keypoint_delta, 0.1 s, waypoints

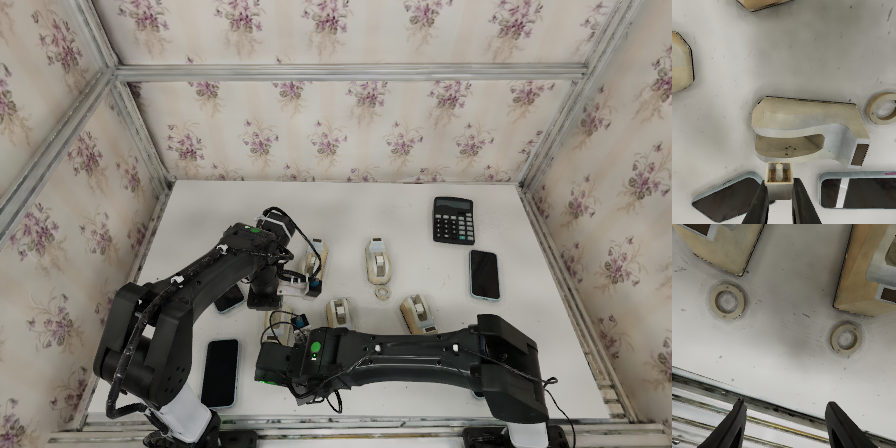R -27 780 248, -5 96 27, 93 -6 37, 57. L -133 774 411, 3 100 7, -3 7 -100, 17. Camera 870, 1 77 64, 100 -1 0

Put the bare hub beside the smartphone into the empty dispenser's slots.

R503481498484495503494502504 L501511499498499501499501491
